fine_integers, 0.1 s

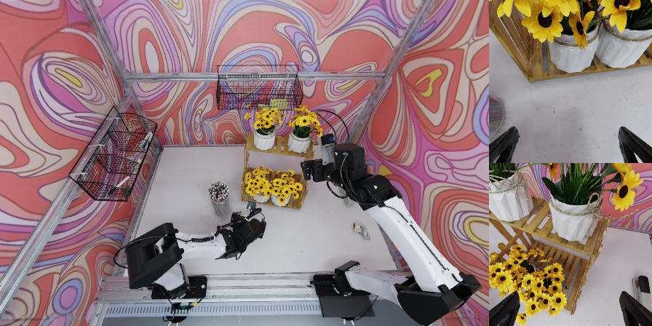R 332 -197 349, 82 17 -54, 21 -98 0, 93. L 245 31 87, 78 -26 -56, -33 -94 -2, 93. Camera -115 60 897, 63 -1 -77, -1 -100 0
33220,-19671,34878,-26627,-2774,-14504,9340,24480,3060,8730,26164,-4576,13939,9340

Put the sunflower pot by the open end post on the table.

33235,-19692,35559,-26566,-2645,-14696,9340,24566,2707,9024,26080,-4588,14011,9340
